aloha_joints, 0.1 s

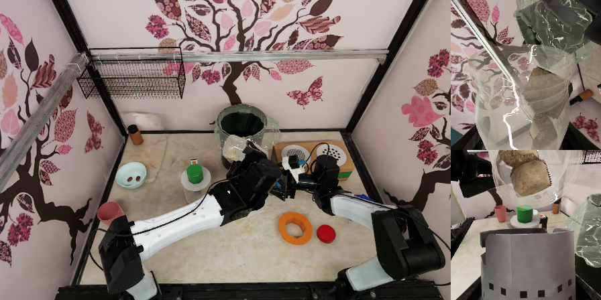R joints 11 88 39 34 -66 -11, 320 -85 220, 22 97 -9, 97 -22 -2, 76. L joints -61 93 81 -13 -61 97, 334 4 341, 98 5 -19, -19 48 -86, 74. Camera -132 62 905, 65 0 -76, -2 -100 -1
[-1.065, 1.617, 1.415, -0.229, -1.069, 1.690, 0.81, 0.186, 1.533, 0.684, 0.602, -1.145, -0.198, 0.83]

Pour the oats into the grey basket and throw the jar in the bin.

[-1.082, 1.737, 1.639, -0.537, -1.143, 1.759, 0.36, 0.186, 1.533, 0.684, 0.602, -1.145, -0.198, 0.38]
